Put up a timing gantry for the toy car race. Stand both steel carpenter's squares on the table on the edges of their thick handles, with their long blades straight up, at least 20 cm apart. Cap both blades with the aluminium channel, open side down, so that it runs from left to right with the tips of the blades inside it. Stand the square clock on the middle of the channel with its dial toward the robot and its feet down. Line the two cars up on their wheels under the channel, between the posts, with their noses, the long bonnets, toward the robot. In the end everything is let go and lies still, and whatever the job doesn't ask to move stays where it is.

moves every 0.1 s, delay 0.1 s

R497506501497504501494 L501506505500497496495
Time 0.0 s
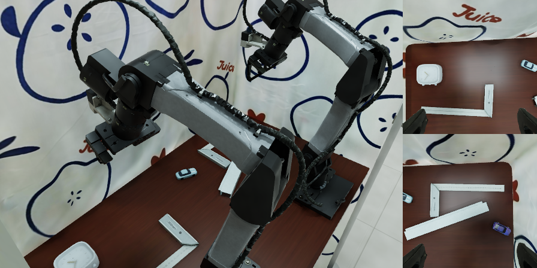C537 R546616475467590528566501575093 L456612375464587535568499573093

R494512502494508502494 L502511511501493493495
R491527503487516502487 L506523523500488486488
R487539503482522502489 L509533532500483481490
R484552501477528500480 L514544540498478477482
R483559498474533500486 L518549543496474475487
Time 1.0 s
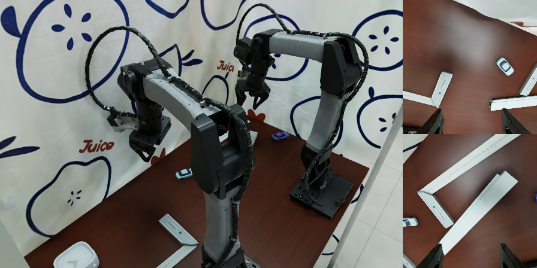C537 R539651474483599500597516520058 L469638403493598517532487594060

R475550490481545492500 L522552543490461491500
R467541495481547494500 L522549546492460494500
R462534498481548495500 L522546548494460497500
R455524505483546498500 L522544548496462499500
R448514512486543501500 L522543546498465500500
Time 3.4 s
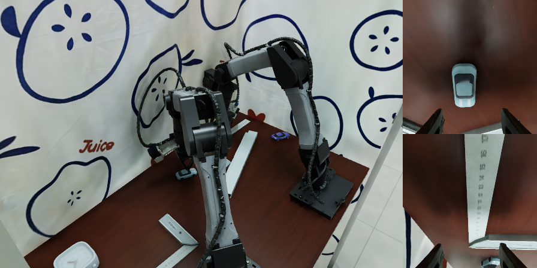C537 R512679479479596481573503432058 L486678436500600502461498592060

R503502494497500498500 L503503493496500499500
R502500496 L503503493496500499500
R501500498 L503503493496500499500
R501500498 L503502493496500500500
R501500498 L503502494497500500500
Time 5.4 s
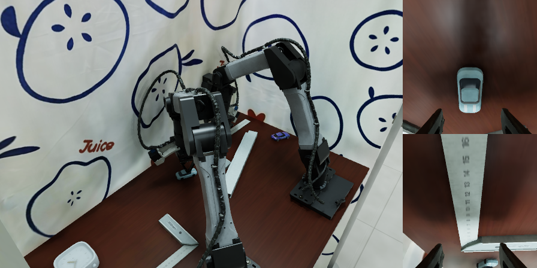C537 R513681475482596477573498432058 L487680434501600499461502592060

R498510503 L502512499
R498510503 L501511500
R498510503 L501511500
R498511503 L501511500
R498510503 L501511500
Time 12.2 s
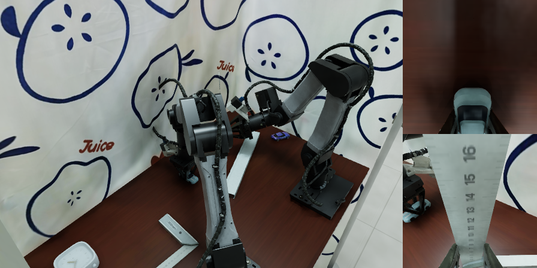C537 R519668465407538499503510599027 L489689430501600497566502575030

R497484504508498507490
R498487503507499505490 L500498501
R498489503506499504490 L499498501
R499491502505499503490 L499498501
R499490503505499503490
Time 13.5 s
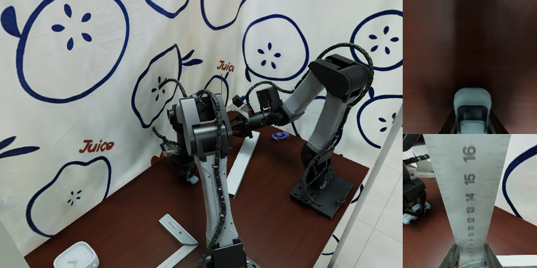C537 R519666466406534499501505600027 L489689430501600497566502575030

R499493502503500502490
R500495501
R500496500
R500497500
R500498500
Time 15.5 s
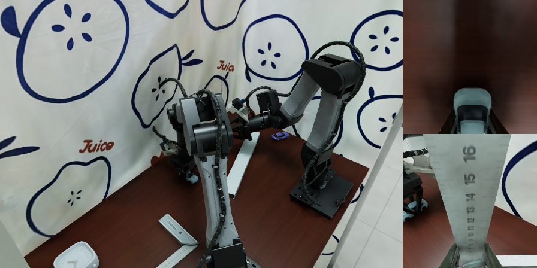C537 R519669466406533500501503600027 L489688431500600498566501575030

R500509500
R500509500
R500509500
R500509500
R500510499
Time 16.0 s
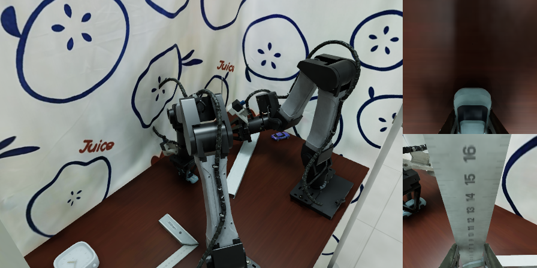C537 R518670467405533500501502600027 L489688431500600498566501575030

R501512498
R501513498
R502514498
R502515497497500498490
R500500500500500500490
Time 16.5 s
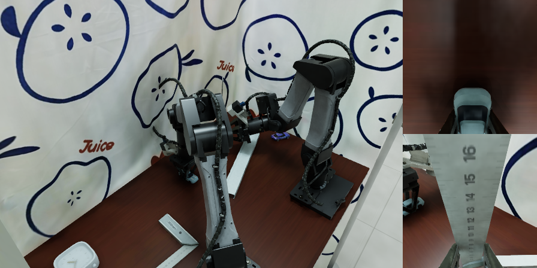C537 R518671467405531500500500600027 L489688431500600498566501575030

R500500500500500500490
hold
hold
R500501500499500499535 L501500500500500500524
R500501500499500499535 L501500500500500500524
R500501500499500499529 L500500500500500500521
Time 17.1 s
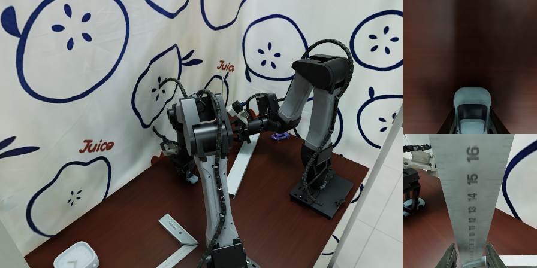C537 R518671467405530499499499600045 L489688431500600498566501575042

R501502500
R501503501
R501503501
R501503501
R501503501
R501504501
R507506496495500497500 L502493494498500499500
R514509492492498495500 L504485489496500498500
R527509491490499493500 L509470492501493493500
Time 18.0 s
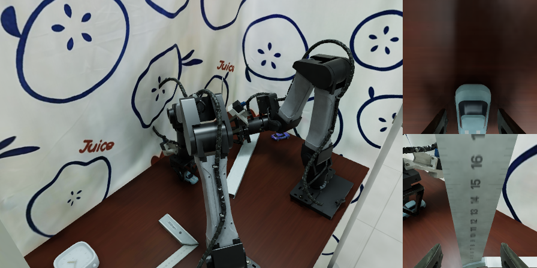C537 R518670467404529499498498600060 L489687430501600497566502575053

R536511490489500491500 L513458498507487488500
R541515496492503485500 L506464475505477485500
R541521500495505480500 L495476451500468483500
R537524501499504473500 L487494426493464483500
R535525502502502468500 L487505416488464483500
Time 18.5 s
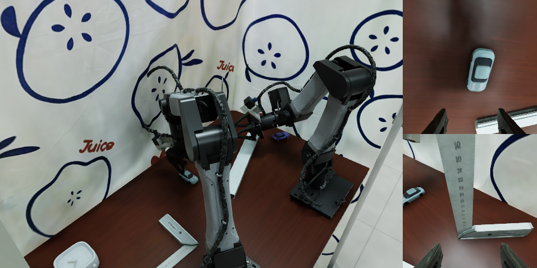C537 R531669470408538504504497600060 L488673422511599505549491587053

R533522496506497462500 L492508418488466484505
R534519490508493458500 L496506420489467486505
R540515490509490454500 L500503422491465487500
R546513492509488452500 L503502423493463488500
R557515500505488450500 L505501427495460489500
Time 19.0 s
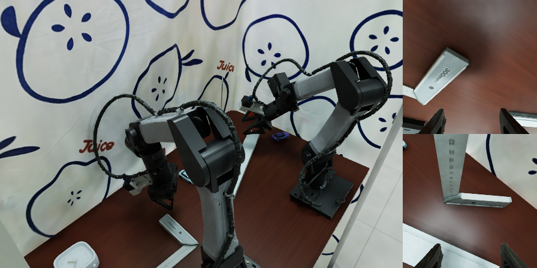C537 R540668475428569512495478597060 L479673388523597501504498600057

R566516506502489449500 L507501431497458490500
R574519510496489450500 L508503440499457493500
R581521511492490451500 L508505447501456495500
R579520509488490456500 L507512460502463496500
R574517507487489461500 L505519471502469497500
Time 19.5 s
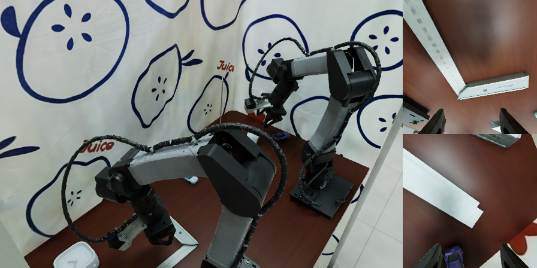C537 R559669485470594514473477593060 L478671361521597514449499586057

R559519504487490470500 L508523486502481496500
R547521501488492477500 L510522495501489494500
R532522491488494484500 L508515501502494495500
R522520484488496489500 L505510502502496496500
R514513483490497492500 L505509502502496496500
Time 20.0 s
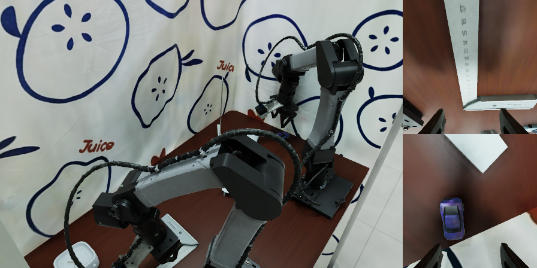C537 R576675491495600506461492592060 L479676354519597517434500575057

R511511483491498493500 L506508502501496495500
R510510483491499494500 L506508502501496495500
R510510483491500494500 L506507502501497495500
R509510482490500494500 L506507502501497495500
R509510482490500494500 L507507502501497495500
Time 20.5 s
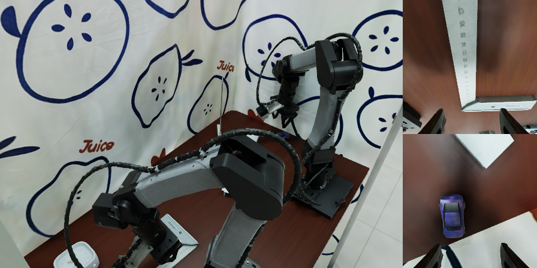C537 R577675492497600507460493591060 L479677354518597518433499574057

R509510482490500495500 L507507502501497495500
R509510482490500495500 L507507502501497495500
R509510482490500495500 L507507502501497495500
R509510482490500495500 L507507502501497495500
R509510482490500495500 L506506502501498495500
R508508483491500495500 L504504501501499497500
R507505485493500496500 L502502501
R504502490496500497500
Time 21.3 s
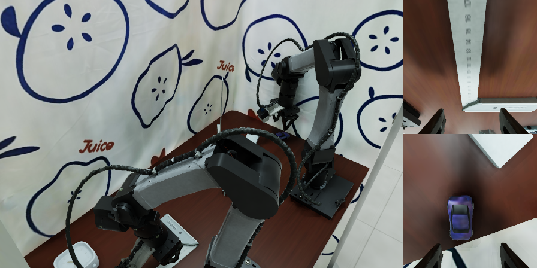C537 R578677489500600501459499591060 L480678355522596519432501573057

R503501493497500498500
R502501494
R501500494
R501500494
R501501494
R501501495
R501500495
R501500495
R501500495
R501500495
R501500495
R501500496
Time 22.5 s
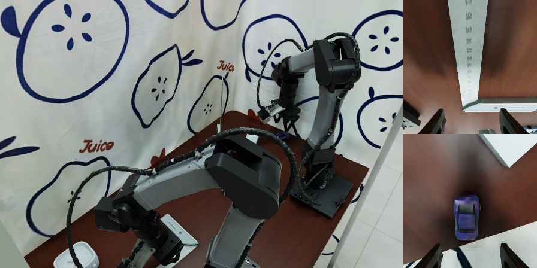C537 R579677488501600499459501591060 L481678355522596519432501573057

R500500497
hold
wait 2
R499503498500502500500 L501503500
R499505497500503500500 L502505501
R499505498 L502505501
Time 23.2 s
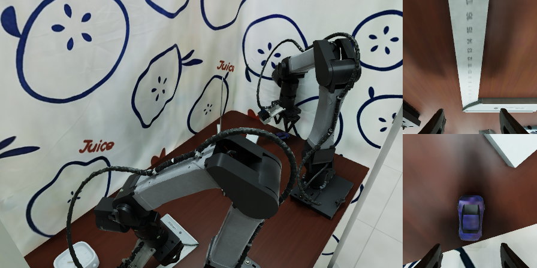C537 R579678487502600497460503591060 L481679355522596519431501573057

R499506502 L501505502
R498507504 L501505503
R498508505 L502505504
R498509505 L501506503
R498509505 L499507503
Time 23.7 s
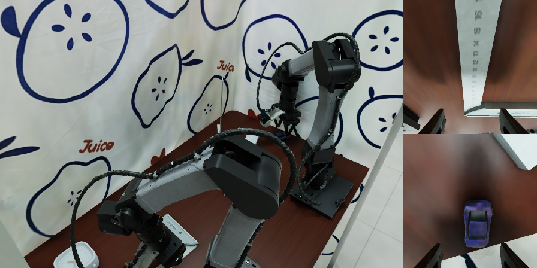C537 R579680485502600496461504592060 L482681355523595519431502572057

R498509505 L498507503
R498509505 L498508503
R498510506 L499510503
R498509506 L499509503
R498509505 L499509503
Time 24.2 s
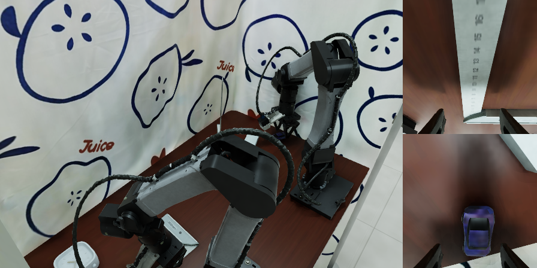C537 R579684485502600496461505592060 L482684355522596519430502572057

R498509506 L499509503
R498509505 L499509503
R498510505 L499509502
R498510505 L498509503
R498510506 L499510503
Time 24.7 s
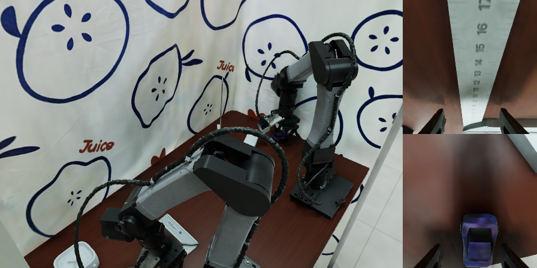C537 R579687485502600496461505592060 L482687355522596519430502572057

R498510506 L499510502
R498510506 L499510502
R500500500500500500500 L500500500500500500500
L500500500
R500499500
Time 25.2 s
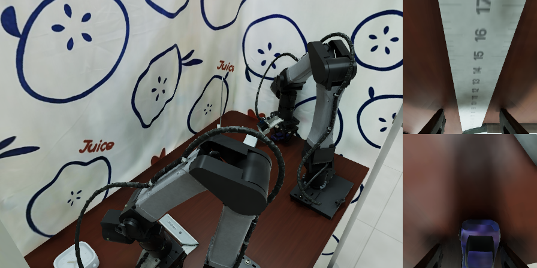C537 R579689485502600496461505592060 L482689355522595520430501572057

R500498500
R500497500
R500497500
R500495500
R500496500
R500496500500500500460 L500502500
R499496500500500500460 L500504500
R499496501500500500460 L500504500500500500460
R499496501501500500469 L500503500500500500460
R499496503501500500469 L501503499500500500461
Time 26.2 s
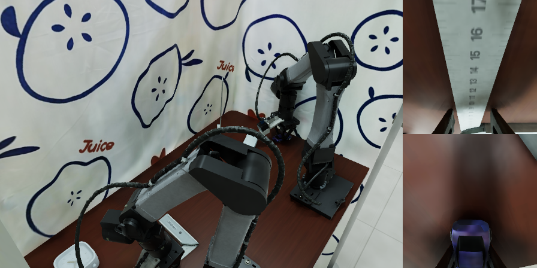C537 R580689484503600495461506592031 L482689355522595521430500571033

R499496503502500500469 L501503499500501500473
R499496503 L501503499500501500473
R499496504 L501503499499501500473
R498496503 L501503499
R498496503 L501503499
R500488497499501500490 L506494498499500497490
R501481491496501500490 L512486497499501494490
R493466488499505499490 L500472505502504502490
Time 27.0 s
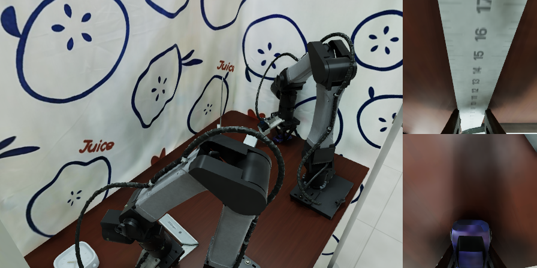C537 R580688483503600492461508592031 L482688355522595521430501571027

R485452490505508499490 L485460514506507510490
R473451477510513500490 L471457529513513521490
R466458463512516500490 L468461539517519526490
R465474450511519501490 L475468546519523526490
R468487444509522502490 L475471549521525527490
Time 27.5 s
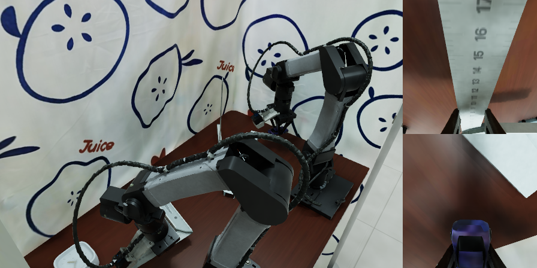C537 R571674474504600501467500594031 L477677361509596526440484578027

R469497448510523504490 L474470551522526530490
R466500455511523507490 L474469551523527532490
R460502459512521510490 L478470548523529533490
R453503462512519512490 L481473545523529533490
R447502462510518514490 L483475541521530534490
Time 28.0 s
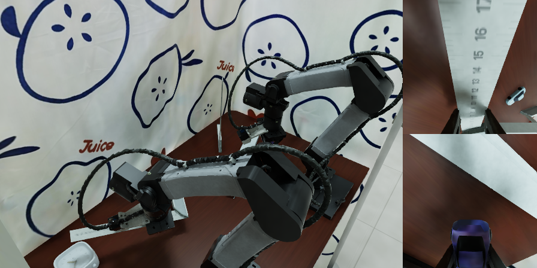C537 R557674450502599511477490597031 L472671376492589545475454585027

R442501460508518516490 L484474539521531536490
R440500459504522514490 L484473537519531538490
R436496458500525514490 L484472535519531540490
R427489470496533513490 L485470535518530541490
R422486480493538511490 L485469534517530542490
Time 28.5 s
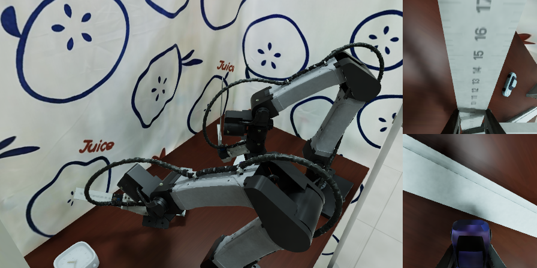C537 R539677431500599516490484598031 L471670384484576563518440578027

R422488498490543508490 L486465536516530544490
R428492510487544505490 L486461537516529545490
R437498527486544503490 L488459538515529546490
R442503538486543503490 L490457538515528546490
R453511537489535504490 L492457538515527546490
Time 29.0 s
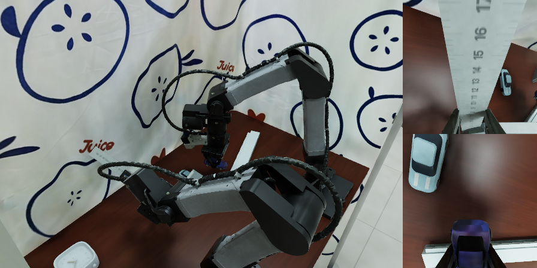C537 R510676435501600506540495592031 L469667393479561576562448559027

R461517533492528505490 L494456538515527546490
R475520519495517504490 L496454538516525547490
R480520510497510505490 L498452538517525548490
R484515503498505505490 L501460535517522544490
R488512501499503505490 L502468531516519540490
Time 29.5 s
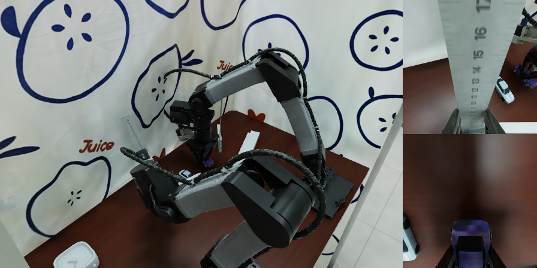C537 R502685446503600498565500576031 L469662403481545587591476532027

R490508500499502504490 L502483522513514530490
R492506500500502503490 L501491515511510522490
R491503500500502503490 L500491511509507516490
R491502501500502503490 L500489510509506513490
R491501501500501503490 L499480510509506512490
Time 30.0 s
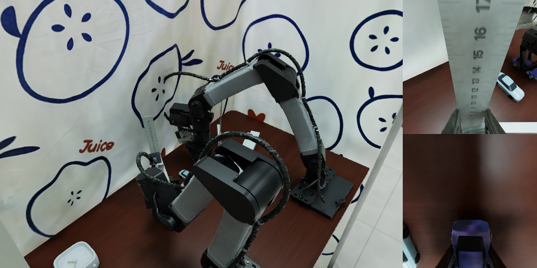C537 R502687446503600497566501575031 L471669407484540590597490521027

R491501501500501503490 L498477510509505511490
R491501501500501504490 L499476510509505511490
R491500501500501504490 L499476509509505510490
R491500501500501504490 L499477509509505510490
R491500500500501504490 L499478509508504509490
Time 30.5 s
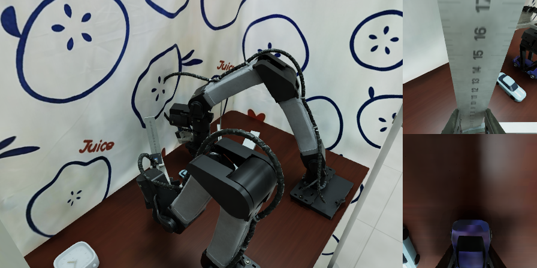C537 R502687446503600497566501575031 L471669407484539591598492520027

R491500501500501504490 L499478508508504509490
R491500501500501503490 L499478508508504509490
R492500501500501503490 L499479508508504509490
R491500500500501503490 L499478508508504509490
R491500501500501503490 L499478508508504509490
R492500501500501503490 L499479508508504509490
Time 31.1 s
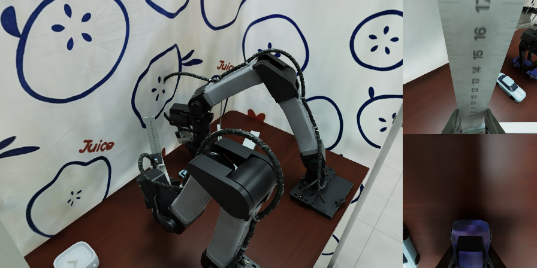C537 R502687446503600497566501575031 L471669407484538591598492520027

R492500501500501503490 L499479508508504509490
R491500501500501503490 L499479508507504509490
R491500501500501503490 L499479508507504509490
R492500501500501503490 L499479508507504509490
R491500501500501504490 L499479508507504508490
R491500501500501504490 L499479508507504508490
R491500500500501504490 L499479508507504508490
R492500500500501503490 L499479508507504508490
R492500501500501503490 L499479508507504508490
R492500501500501503490 L498479508507504508490
R492500501500501503490 L498480508507503508490
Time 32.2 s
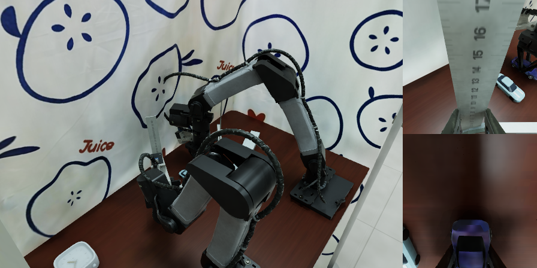C537 R501687446502600497566501575031 L472668407485537592598494519027

R492500501500501503490 L497483506505502506490
R492500501500501503490 L497486505504501505490
R492500501500501503490 L497488504504501504490
R493499501501501503490 L497489504504501504490
R494499501 L496489504503500504490
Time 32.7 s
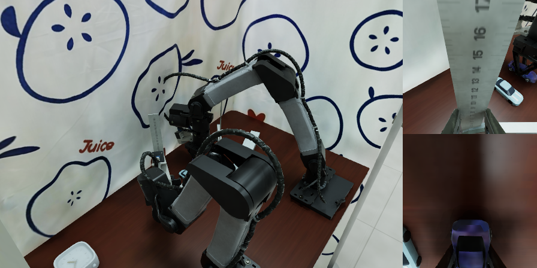C537 R501688446502600496566502575031 L472666408486534593599496517027

R495499501 L496490504503500504490
R497499501 L496491503503500503490
R498498501 L496491503503500503490
R498498501 L496491503503500503490
R498499500 L496491503503500503490
R498499500 L496493504502500503490
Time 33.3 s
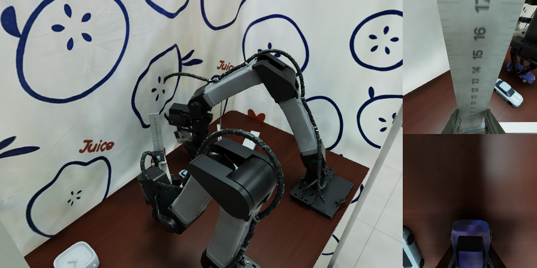C537 R500688446500600497567502574031 L472666409486533593599496516027

R498498501 L496496504502500503490
R499499501 L496499504501500503490
R499498501 L496502503
R499498500 L496504503
R499499500 L497504502
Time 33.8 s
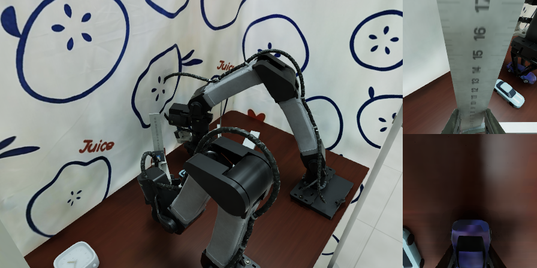C537 R500688446500600497567502574031 L471666409486533593599497516027

R498498500 L497504502
R499498501 L498503501
R499498501 L499504500
R499498501 L499505500
R499499500 L500507499
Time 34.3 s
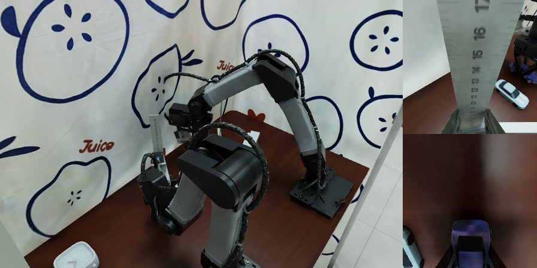C537 R500688446500600497567502574031 L471667410486532594599499516027

L501508499
R499498501 L501508498
R499499501 L501507499
L500507499
L500507499
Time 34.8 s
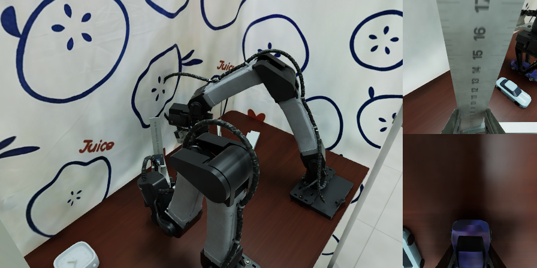C537 R500688446500600497567502574031 L471670410486532594599499516027

L501508498
R499498500 L501510497
L501512497
L500500500500500500490
L500500500
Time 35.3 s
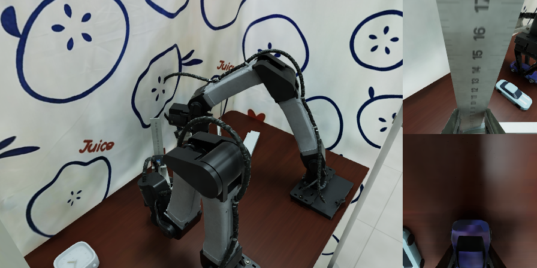C537 R500688446500600497567502574031 L470669411486529595599499514027

hold
hold
hold
R499499500500500501525 L500500500500500500535
R499499500500500501525 L499500500500500500535
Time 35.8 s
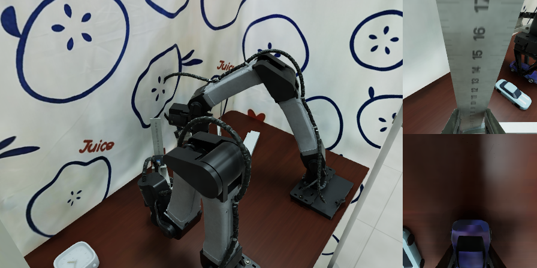C537 R500688446500600497567502574032 L471670411487529595599499514029

R499499500500500500522 L499500500500500500529
hold
hold
hold
hold
hold
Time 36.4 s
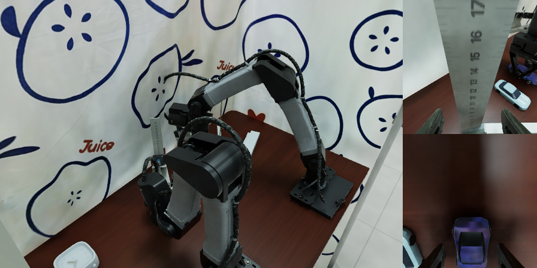C537 R499687446499600497567503574054 L471669411487529595599499514060

hold
R506494498499500498500
R511487497499500495500
R510471493500499496500 L505504492498501497500
R507456489501498498500 L510507485496503494500
